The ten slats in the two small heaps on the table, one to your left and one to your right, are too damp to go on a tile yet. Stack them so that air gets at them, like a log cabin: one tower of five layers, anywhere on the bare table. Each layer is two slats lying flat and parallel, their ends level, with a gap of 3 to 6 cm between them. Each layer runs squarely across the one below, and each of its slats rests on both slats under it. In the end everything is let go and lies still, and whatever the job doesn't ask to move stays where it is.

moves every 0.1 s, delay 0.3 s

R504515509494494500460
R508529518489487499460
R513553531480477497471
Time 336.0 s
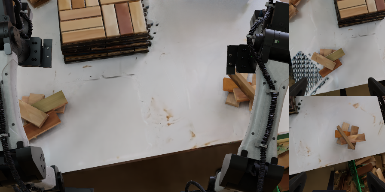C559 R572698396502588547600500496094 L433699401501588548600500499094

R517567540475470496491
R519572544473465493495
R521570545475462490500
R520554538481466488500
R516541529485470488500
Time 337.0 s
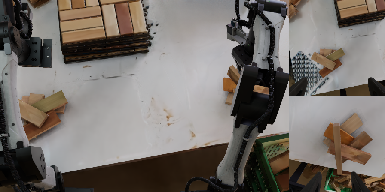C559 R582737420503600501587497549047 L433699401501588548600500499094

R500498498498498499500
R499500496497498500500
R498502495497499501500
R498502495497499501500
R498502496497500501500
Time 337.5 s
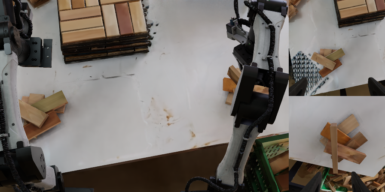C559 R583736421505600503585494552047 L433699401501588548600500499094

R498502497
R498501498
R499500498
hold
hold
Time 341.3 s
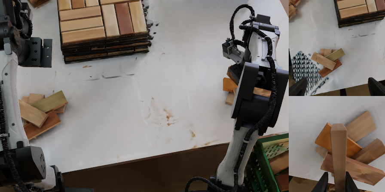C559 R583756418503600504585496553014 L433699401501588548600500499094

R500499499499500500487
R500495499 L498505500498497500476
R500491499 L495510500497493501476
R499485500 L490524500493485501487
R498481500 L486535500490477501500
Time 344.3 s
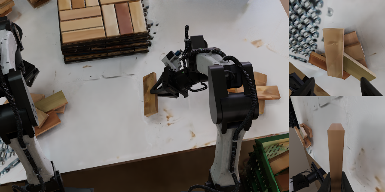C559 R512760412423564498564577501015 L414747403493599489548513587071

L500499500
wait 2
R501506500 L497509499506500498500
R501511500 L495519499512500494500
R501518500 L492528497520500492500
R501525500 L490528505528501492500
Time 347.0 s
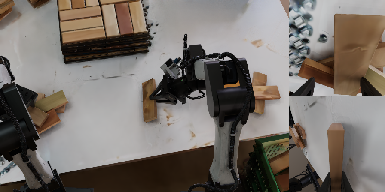C559 R512770413422563499563578502015 L414764394507600505545492589070

R501500501499500498514 L500494500
R501500501499500498514 L499491502
R505494501499500498509 L499488502
R507485502 L499486502
R519475504501502500500 L493485515507501504500
R530465506503503499500 L487484528514501507500
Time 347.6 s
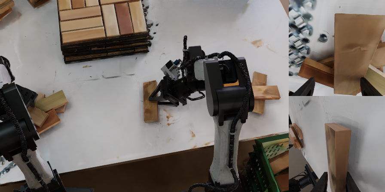C559 R513773412424565497565576500028 L415763393508600504545493589070

R548455509504514494512 L485484532517502508500
R558445509506523489512 L485484535519502510500
R568442506504535482537 L489488527516502508500
R576448501499544478531 L494494518511502505500
R583460499492551476516 L498500511507502503500
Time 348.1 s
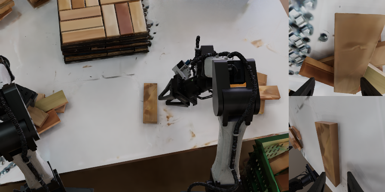C559 R526766413428569505568573492040 L414762395506599508545490589070

R588468499487555476500 L499503510504502502500
R591475497483557477500 L498504511504502501500
R592474498482559478500 L498505512503502501500
R590472499482558479500 L498507512502502501500
R587475497480558480500 L499508512502502500500
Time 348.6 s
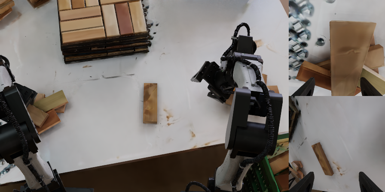C559 R556753414462587531569549447070 L413763395505599510545489588070

R575486494480551485500 L498506512503502501500
R565495489480544489500 L498505512503502501500
R547496487486530493500 L498503513504502501500
R534492489492519495500 L498503512504502501500
R520489491497511496500 L497501512504502502500
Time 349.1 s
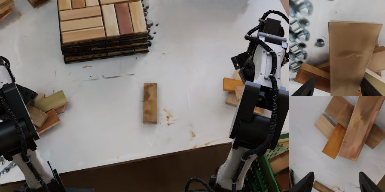C559 R585748416499598522529521407070 L413765395506599509545490589070

R512487495499507496500 L497501513504502502500
R508487498500505496500 L497501513504502502500
R507487499501504496500 L497501512504502502500
R507487500501504496500 L497500511504502501500
R507487500501504497500 L499499509503502501500
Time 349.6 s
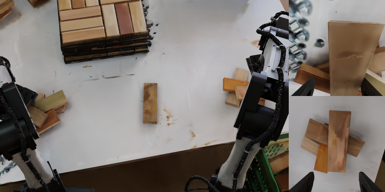C559 R592749414503599514516513402070 L413765395506599508545490589070

R506488500501503497500 L500499507
R504492499501502498500 L500498505
R502495498 L500498503
R501496498 L499498502
R501496499 L499498502
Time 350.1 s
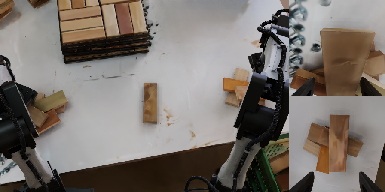C559 R593747414506599514514513402070 L413766398505599511546488588070

R501496500 L499498502
R500496500 L499498502
R500496501
R499496501
R499497501
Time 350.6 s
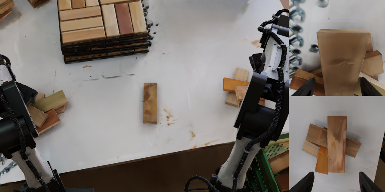C559 R594747413507599513513512402070 L413766398505599512547487587070

hold
hold
hold
hold
L501500499500500500460
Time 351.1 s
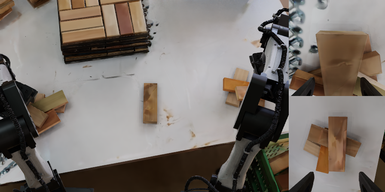C559 R594746413507599514513513402070 L412766398505599512547487587070

L501500499500500500460
L501500499500500500460
L500500498500500500460
L501500498500500500460
L501500499500500500460
L501495499
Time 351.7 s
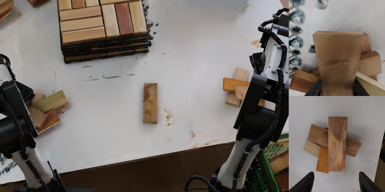C559 R594746413507599514513513402070 L412766399505599512547487587045

L500489499
L500479499
L500469499
L511464501500504500490
L523463500499508500490
L547469502497518501490
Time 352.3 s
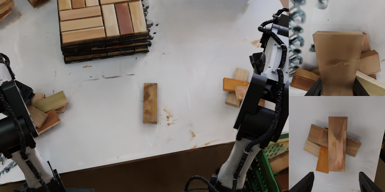C559 R594746413507599514513513402070 L412763399505599511547488587045

L564476504496525501490
L576485505495530502490
L577492506495532504490
L575500508496532505490
L573508510495531506490
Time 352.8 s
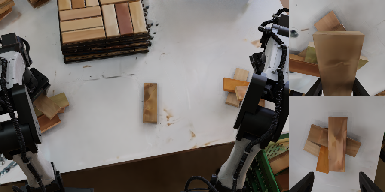C559 R594746413507599514513513402070 L433754404509599508569489571045

L571517511494531507490
L570519513496532508490
L565517514498531508490
L561516514499530508490
L543511513500523507490
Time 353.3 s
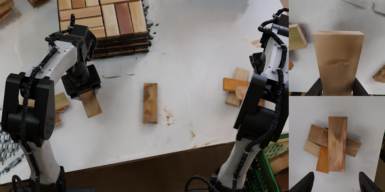C559 R594746413507599514513513402070 L469758408508600499595493531045

L528509509500517507490
L507504503499509507490
L495501501499504506490
L489500499499501506490
L489501499499500506490
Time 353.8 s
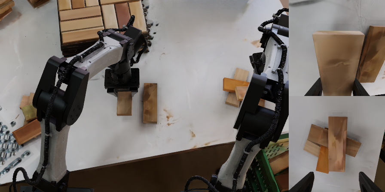C559 R594746413507599514513513402070 L491763412504600497600496499045

L490500500499500505490
L490501500499500505490
L492501500499500504490
L495501500499500503490
L497501500
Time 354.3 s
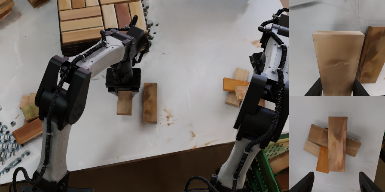C559 R594746413507599514513513402070 L490763412502600497600498498045

hold
hold
hold
hold
R500509507501498506500 L503505505502500498490
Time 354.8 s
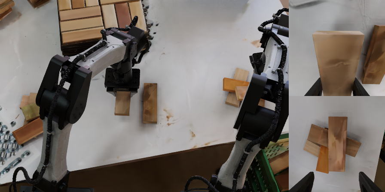C559 R594746413507599514513513402070 L489763412499600496600501498045

R499518513502496512500 L505510510504499497490
R503530518503495518500 L506517512504499497490
R507542518502495521500 L506523512504499496490
R507547510498497518500 L502526504501499498490
R504544505496498514500 L497527496498499500490
R500535502496498509500 L496524494497499500490
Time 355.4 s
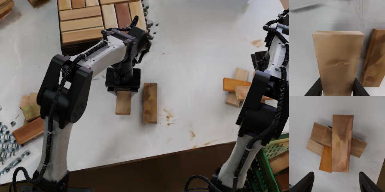C559 R595751417494599516512516402070 L490766414500600498600500498045

R500530501496499507500 L496521495497499500490
R501525500496499505500 L497516496
R502522498496500504500 L497513497499499499490
R502518498497500503500 L498511497
R501514498498499503500 L499509499
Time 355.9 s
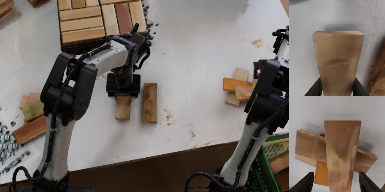C559 R596762417484598511511513401070 L489772412498600494600502498045

R501513499498499503500 L499508499
R500513499498499503500 L499508499
R500513499498499503500 L499508499
R499512498498499503500 L499508499
R500511498 L499506499
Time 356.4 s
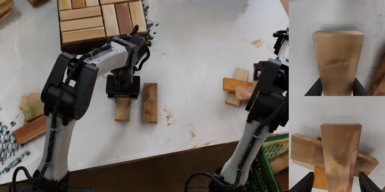C559 R597764418483598510510512401070 L489773412498600494600502498045

R500506499 L500503500
R500502500
hold
hold
hold
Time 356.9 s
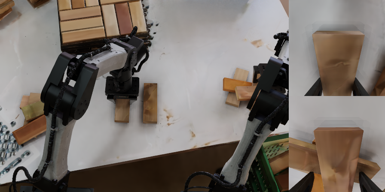C559 R597767417481598508511511401070 L488775412498600495600502498045

hold
R500500499500500500465 L500499499499500500514
R500500500500501500465 L500498499499500500513
R500500500500500500460 L500498499499500500524
R499500499500500500460 L501497499499500500513
R499500499500500500460 L501497499499500500507
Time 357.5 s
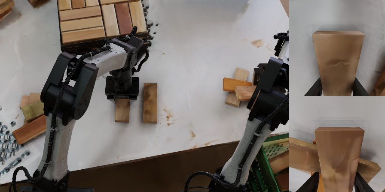C559 R597767417480598509511511401044 L488775412498600495600502498057

R499500499500501500460 L501497499
L501498499
L500497499
R499495499 L500487499
R499489499 L500475499
R499479499 L501456500
R499469498 L501440501
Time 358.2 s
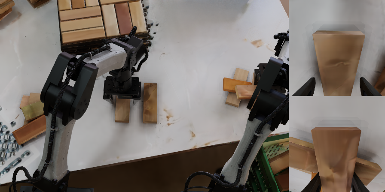C559 R597767417481598509511511401044 L488775412498600494600501499069

R492462497499494500490 L496432497502502500500
R484460494499488500490 L490429492502504501500
R465464488498472499490 L476439483502509503500
R449467485498459497490 L465450479502513505500
R432471483499443495490 L454467473503518508500
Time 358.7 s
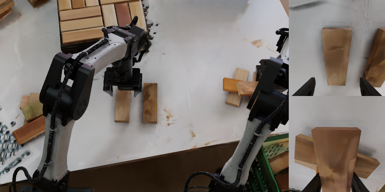C559 R598762418481598509513511402044 L488761413498600493600502498069

R425478478500434494490 L445480469504522510500
R423486472499428493490 L442488468505525511500
R426490471500426493490 L442489474508527511500
R429491473502425492490 L445489481511528509500
R431491475503424493490 L446491485513529509500
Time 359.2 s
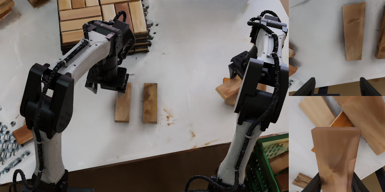C559 R571756416481598497571512431044 L473751402492599493598506479069

R433492477505424494490 L447493487514529508500
R434494480506424495490 L447495488514529508500
R435496481507425496490 L447496489515529508500
R434497485509425497490 L448497489515530508500
R435498489510426499490 L450497489515530508500
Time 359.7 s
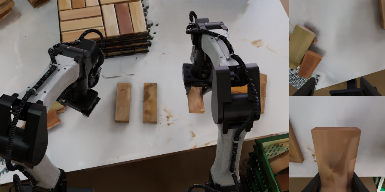C559 R538757409493599487598509520044 L451751389485599502587515452069

R437499491509428500490 L452497491515531509500
R444501494508435501490 L458497494514529508500
R449502499507442501490 L464497497513528507500
R462502503506456501490 L477496502511524505500
R472500505505467500490 L485495506509521504500
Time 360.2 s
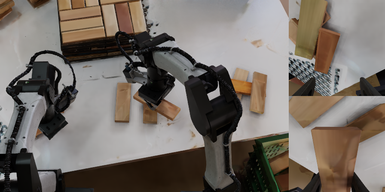C559 R510758401501600493543506590044 L430753378482597518571526434069

R486498505504479500490 L495494510508516503500
R493496506504488499490 L498493511508511502500
R497496505503493499490 L501493510507507502500
R497496505503495499490 L500493509507504502500
R497496504503496499490 L499493509507503502500
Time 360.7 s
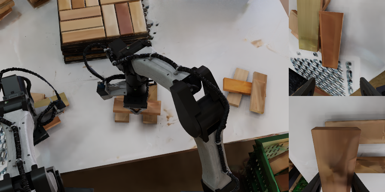C559 R500759400500600496505504600044 L423754375484596525557529423069

R497496504503497499490 L499493509507502502500
R497497503503498499490 L499494508506501501500
R498499502 L500497505504500501500
L500499503
hold
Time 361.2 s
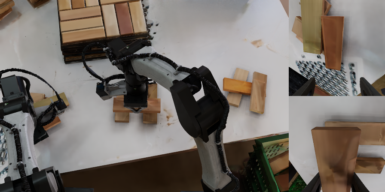C559 R499759401501600498502502600044 L423753377484594530553534422069

hold
hold
hold
hold
R496505506502500502490 L490505511500502499500
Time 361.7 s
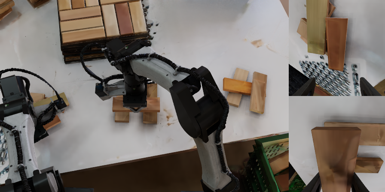C559 R499758401501600499501501600044 L423753378483593531553535423069

R491510512504500504490 L480510523500505499500
R490517514505500504490 L469520529499507498500
R492522512505500504490 L464525532499509498500
R500526502501500501490 L474526521498507496500
R508528491497500497490 L485525510496505495500
R511526489495500496490 L495522503494503494500
R511522488495500496490 L498521499492502494500
